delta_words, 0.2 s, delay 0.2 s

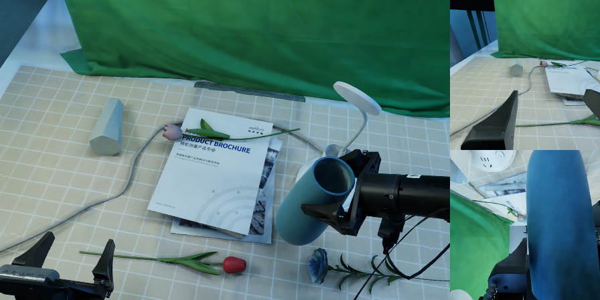R 156 562 293, -75 55 37, -45 -1 -90, 81. L -240 610 216, 15 21 97, 99 -4 -14, 100. Camera 771, 0 84 55, 100 0 0

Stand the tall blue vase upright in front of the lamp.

R right 3 down 25 away 6 cw 1 tipright 6 close 41 L right 0
